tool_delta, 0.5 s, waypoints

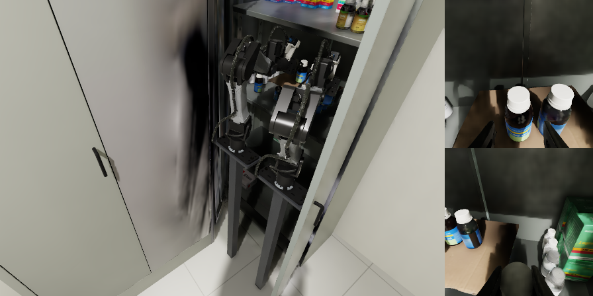R 425 457 920, 62 19 76, 78 -1 -63, 29. L 342 477 1133, 80 19 56, 57 0 -82, 49. Camera 696, 0 66 75, 100 0 0

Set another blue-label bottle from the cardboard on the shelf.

R443516476499499500471 L501500500500500500501
